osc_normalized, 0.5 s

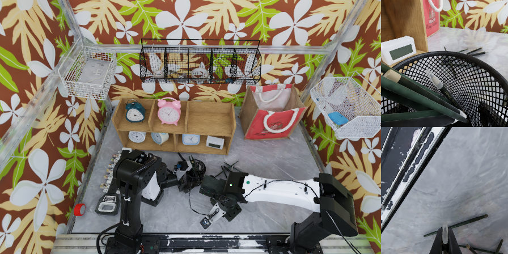R 115 -36 65, 1 2 -100, 78 62 3, 6. L 282 66 47, 34 -92 -19, -94 -35 1, 83. Camera -124 97 872, 64 -1 -77, 0 -100 1

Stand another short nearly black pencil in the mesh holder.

[-0.003, 0.000, 0.004, -0.005, 0.002, 0.001, 1.00, 0.000, 0.000, 0.000, 0.000, 0.000, 0.000, -0.65]
